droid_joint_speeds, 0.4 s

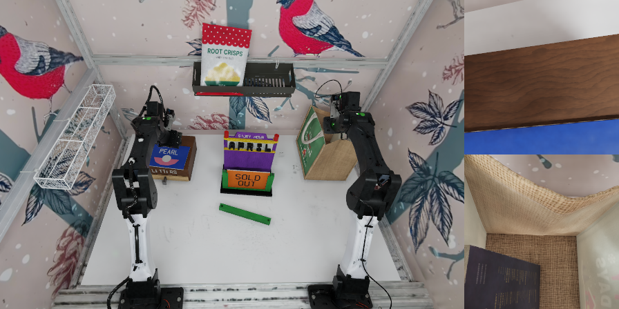R joints -5 128 132 -51 4 -9, 587 -372 224, 66 -12 -75, -2 -99 14, 21. L joints 1 133 129 -56 7 13, 571 301 148, 48 -11 -87, -22 -98 0, 80. Camera -128 72 919, 63 -3 -78, -2 -100 2

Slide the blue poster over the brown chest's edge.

[-0.01, -0.24, -0.27, 0.21, -0.04, -0.01, 0.77, 0.00, 0.10, -0.03, 0.16, -0.02, -0.09, 0.14]
